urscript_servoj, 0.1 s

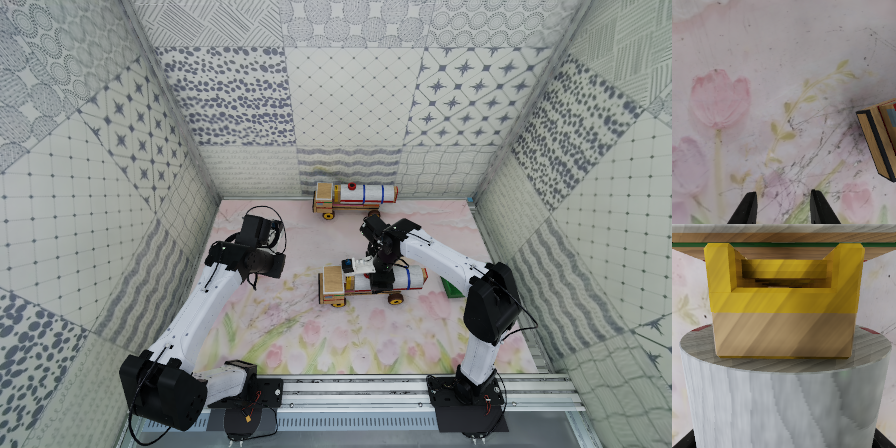R joints 36 107 91 -68 -8 -56, 288 -63 121, -1 18 -98, 100 5 0, 76. L joints -14 71 69 -58 0 1, 297 230 204, 45 -14 -88, -28 -96 1, 33. Camera -112 59 894, 63 -1 -78, -1 -100 0
servoj([0.6259, 1.8620, 1.5825, -1.1929, -0.1469, -0.9842]) # right
rq_move(34) # right
servoj([-0.2506, 1.2474, 1.2025, -1.0123, -0.0062, 0.0258]) # left
rq_move(158) # left

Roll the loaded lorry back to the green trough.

servoj([0.5402, 1.8108, 1.5111, -1.1950, -0.1509, -1.1147]) # right
rq_move(153) # right
rq_move(156) # left
